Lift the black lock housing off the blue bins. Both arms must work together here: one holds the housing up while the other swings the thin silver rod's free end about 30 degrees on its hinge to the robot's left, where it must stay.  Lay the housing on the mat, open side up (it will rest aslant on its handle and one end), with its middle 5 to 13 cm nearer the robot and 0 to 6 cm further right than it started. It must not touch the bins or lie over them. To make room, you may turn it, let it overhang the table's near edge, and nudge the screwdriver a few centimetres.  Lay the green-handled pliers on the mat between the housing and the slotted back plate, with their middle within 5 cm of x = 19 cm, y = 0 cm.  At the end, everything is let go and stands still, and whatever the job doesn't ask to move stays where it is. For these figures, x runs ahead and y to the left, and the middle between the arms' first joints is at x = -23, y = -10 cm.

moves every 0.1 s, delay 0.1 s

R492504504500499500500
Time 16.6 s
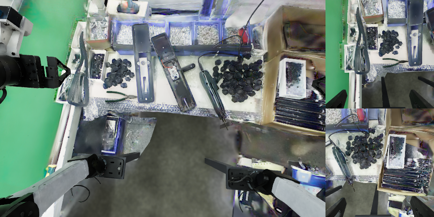C576 R595585284503587548600501492094 L420586299503588548600502490095

R484507507500497500500
R465516516501494500500
R451520523502492500500
R440524530503492500500
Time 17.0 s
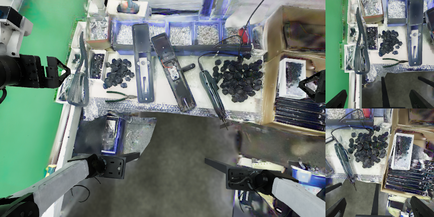C576 R585592287499589545600501501094 L420586299503588548600502490095

R437524535505493500500
R436526540506494500500
R435528543505494501500
R434528544506494501500
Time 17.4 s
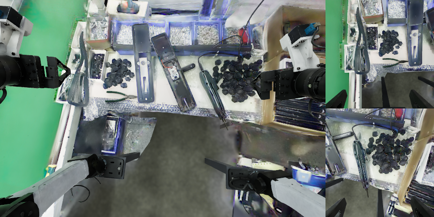C576 R563602296492589544599500517094 L420586299503588548600502490095

R433527544506494502500
R432527542506493502500
R431527542506492502500
R429525542506492502500
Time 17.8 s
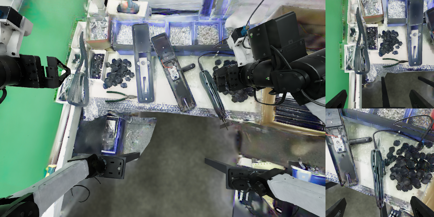C576 R541615306488590542596499529094 L420586299503588548600502490095

R427520544507491503500
R432518541508493504500
R438520536507495504500
R448522529506498503500
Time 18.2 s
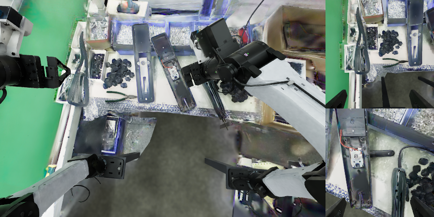C576 R520626317483589542592499539094 L420586299503588548600502490095

R454522526505499503500
R465516520505501503500
R474510517504502503500
R483500513504502503500
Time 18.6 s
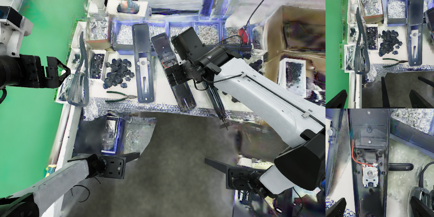C576 R509635321482589543591499541094 L420586299503588548600502490095

R488495511504502503500
R492493508504502502500
R493494506503502502500
R493495505503501501500
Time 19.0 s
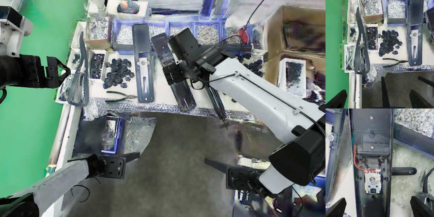C576 R508635323481588544591499540094 L420586299503588548600502490095

R493495505
R494496504
R497499503
R500501501
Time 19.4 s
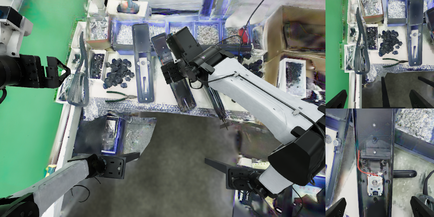C576 R506634324480586547592499540094 L420586299503588548600502490095

R500502501
hold
hold
hold
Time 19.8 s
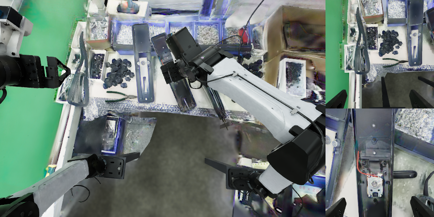C576 R506634324481586546592499540094 L420586299503588548600502490095

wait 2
R496508505502501501500
R492517510503502501500
R490527514504502500500
R490535515503502500500
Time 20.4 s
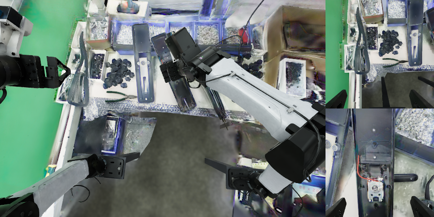C576 R504637327481585549592499539094 L420586299503588548600502490095

R492533514
R495528512
R498517508
R500508505
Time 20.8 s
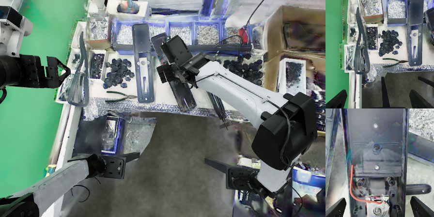C576 R501646331481584550593498538094 L420586299503588548600502490095

R501503503
R502502502
R503502501
R503503500
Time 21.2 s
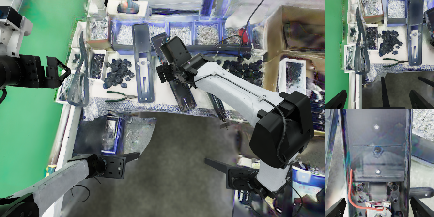C576 R501646331481584551593498538094 L420586299503588548600502490095

R503503499
R502504498
R502504498
R502504498
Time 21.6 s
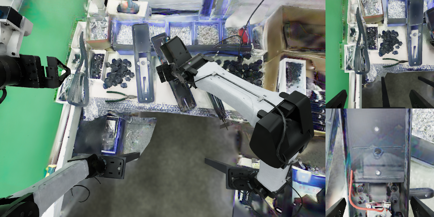C576 R501646331481584551593498538094 L420586299503588548600502490095

R502503498
R501502498
hold
hold
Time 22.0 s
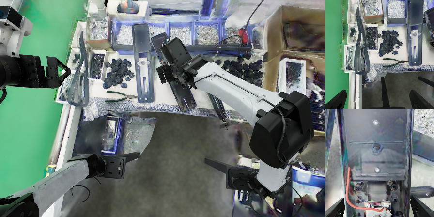C576 R501647331481584551593498538094 L420586299503588548600502490095

hold
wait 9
R500499500500500500460 L509503495500502500460
R500499500500500500460 L518506490500505500460
R500499501500500500460 L538513478500510500460
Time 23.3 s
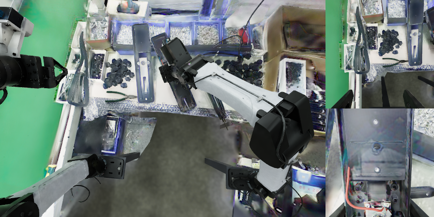C576 R501647331481584551593498538074 L422588298504589546599502488056

R500499501500500500460 L553514469502514500460
R500493499503501501460 L564517462502516500460
R500487498505502501460 L566518462503515499473
R501478493506505502490 L566520465502513499490
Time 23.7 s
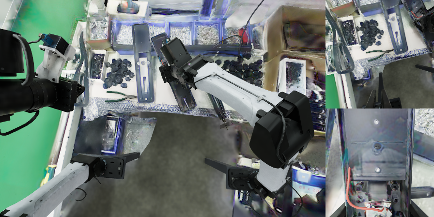C576 R501647331481584551593498538074 L444595284515589542593501463000

R502468489507508503490 L565522467502511499500
R501464480500511502490 L566522469502510498500
R499460473493514502490 L566522469503509497500
R499459468489516501490 L568521472503508497500
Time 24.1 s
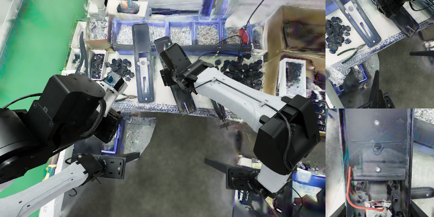C576 R503648325488586549595496530074 L467604269524591535581501441000

R499458466487518501490 L571522474503508496500
R501462470489520502490 L566524482503505496500
R504467475491523502490 L561525489503503495500
R503468483495522503490 L554524498503500495500
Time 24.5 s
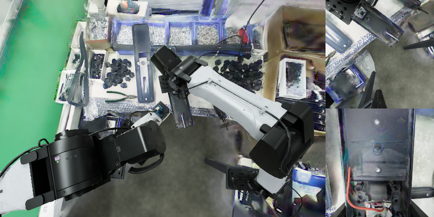C576 R505647310500595530599495514074 L488614258528591530571501430000

R500464490499521504490 L551524503504499495500
R495461497503517506490 L541519506504498495500
R493460502505513506490 L532514506503498495500
R492462506507508506490 L519505507503498495500
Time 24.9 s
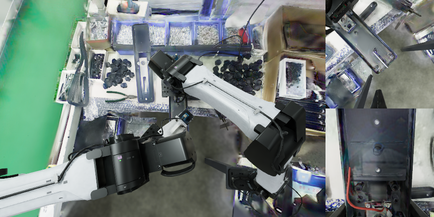C576 R507646304507598520600494496074 L501623258529591530571501429000

R492465508508505505490 L511500506503498496500
R492466509509502505490 L505499504503498498500
R492466510509501504490 L503499503503498499500
R492466510509500504490 L502500503
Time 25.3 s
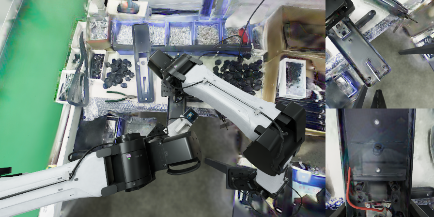C576 R507646304507598519600495492074 L503623258531590531571499430000

R492466511509500504490 L501500503
R493468511509500504490 L501501503
R495473510508500504490 L500501502
R499480507506500502490
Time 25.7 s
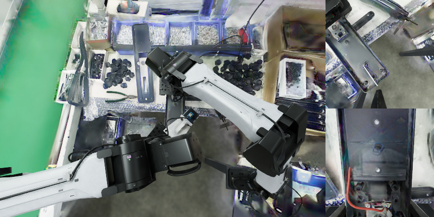C576 R505642305504597522600497492074 L504622259531589533572500431000

R502484505505500501490
R501484505505500502490
R501485504504500502490
R500490503503500502490
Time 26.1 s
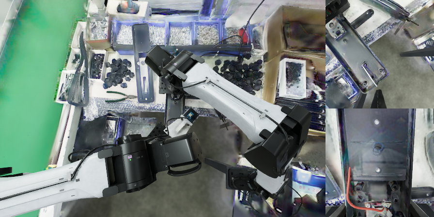C576 R505639306504597526600498492074 L504622259531589533572501431000

R500497502
R500503502
R499506501
R499506501
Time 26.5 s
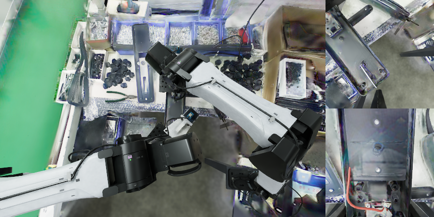C576 R505636306503596527600499492074 L504622259531589533572501431000

R499506501 L504509504500501499500
R499506501 L508517509
R499505501 L510522510500502498500
R499506500 L511520511500502497500
R499506500 L510515509500502496500
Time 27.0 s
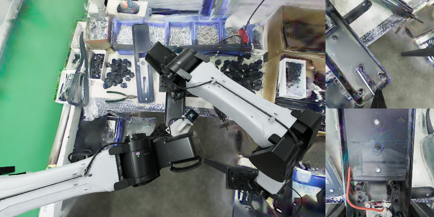C576 R505636306503596528600500492074 L504630261530589533572502431000

R499505499 L509511507500502496500
R500506499 L508506504500502496500
R500506499 L505503502499502498500
R500506499 L503502501
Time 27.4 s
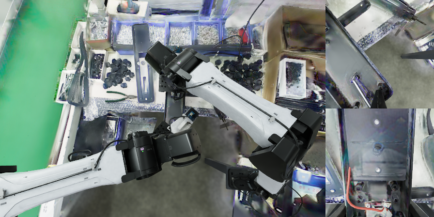C576 R505636307502596528600500492074 L506632262533588535572500430000

R500505498 L502501500
R500505498
R500505499
R501505499
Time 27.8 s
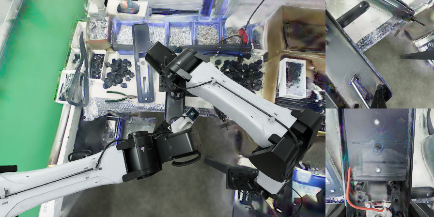C576 R505636307502596528600500492074 L507633263533588534571500430000

R501505499
R500503499
R500502499
hold
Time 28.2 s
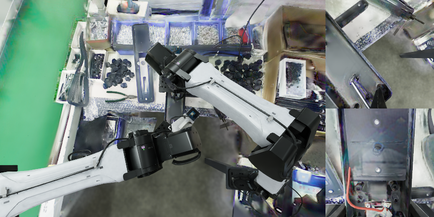C576 R505638306503596527600499492074 L507633262534589532570499429000

L500498502
L500498502
L500498502
hold
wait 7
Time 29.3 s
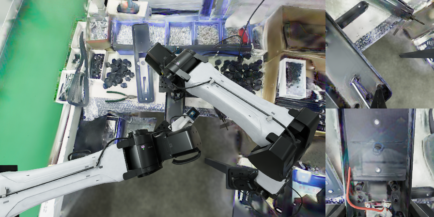C576 R505638306503596527600499492074 L507633262534588532571499429000

hold
L496500500
L493499501
L489499501
L486499501
L484500499
L482502498
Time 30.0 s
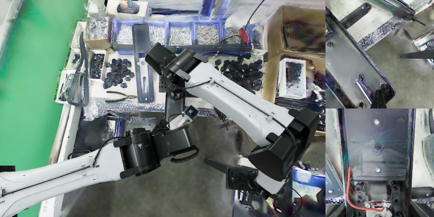C576 R505638306503596527600499492074 L505632264534588533571499430000

L483503497
L483504497
L487504497
L490504496
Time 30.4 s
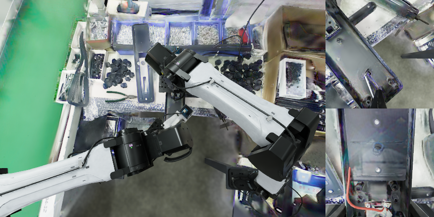C576 R505638306503596527600499492074 L501631264534588534571500430000

L493504495
L494505495
L494504495
L494504495
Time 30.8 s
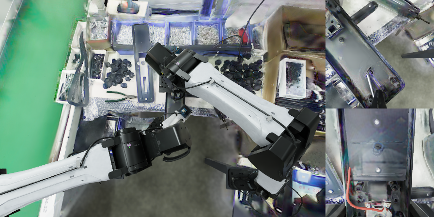C576 R505638306503596527600499492074 L501632264534588534571500430000

L495504496
L497502497
L499501498
hold
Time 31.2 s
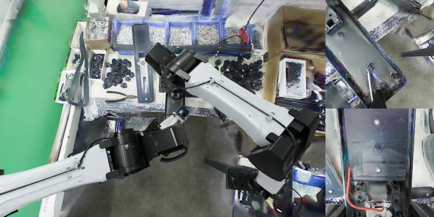C576 R505638306503596527600499492074 L500632263533588533571499429000

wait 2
L504497498
L508494497
L508480495
L507465494
L492467506501506499500
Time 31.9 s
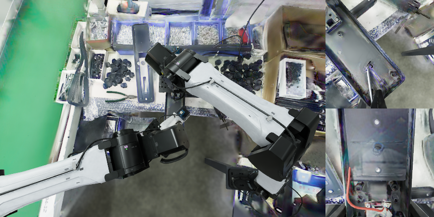C576 R505638306503596527600499492074 L501628262534588532570499429000

L474478517500512501500
R501503499497500499490 L449498533500522504536
R502506499495499499490 L437511542500531505536
R503512499490498499490 L434521542499539506523
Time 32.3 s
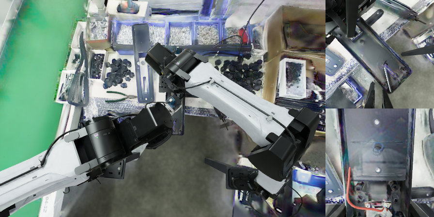C576 R505638306503597526600499493074 L486623274536588530564500423035

R504516500486498499490 L439521539499546505500
R506518501484498499490 L445520537499551502500
R507517500483497499490 L447520537498554501500
R508514496484497499490 L454517536500549498500
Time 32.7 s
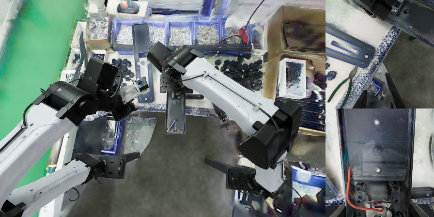C576 R506645307504599513600496495074 L462632290536592513538498407036

R506511493485497499490 L457515535502544496500
R504509492488498499490 L464519527502534495500
R503507492491499500490 L470521523501526495500
R503507493493499500490 L480518517501518496500
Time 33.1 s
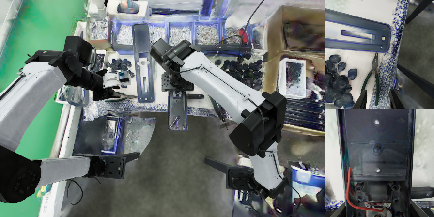C576 R507649308505600506600496497074 L446639303539592502508499400036

R504508494494500500490 L487514513501512496500
R505507494494501499490 L497506507500508496500
R505507494494501499490 L501501505500505496500
R505507493494501499490 L504499504500503496500
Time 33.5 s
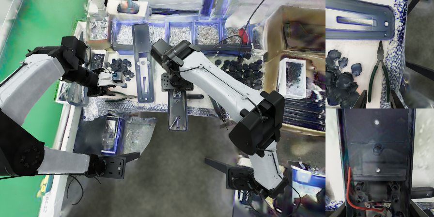C576 R507649308504600505600496498074 L441643305539592500499500400036

R505506493494501499490 L505499503499501496500
R504504493494501499490 L505499502498500496500
R504504493494501499490 L505499502498500496500
R504504494495501500490 L504500501498500496500
